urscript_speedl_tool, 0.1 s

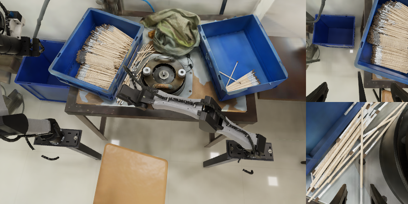R -76 959 414, -19 80 57, 97 4 26, 35. L -462 692 481, 4 87 50, 100 -2 -5, 93. Camera 992, 1 93 36, 100 -1 0

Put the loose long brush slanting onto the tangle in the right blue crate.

speedl(in_tool([-0.045, 0.014, 0.047, -0.08, -0.07, -0.03]), a=5) # right
rq_move(162) # right
speedl(in_tool([0.000, 0.000, 0.000, 0.00, 0.00, 0.00]), a=5) # left
rq_move(0) # left
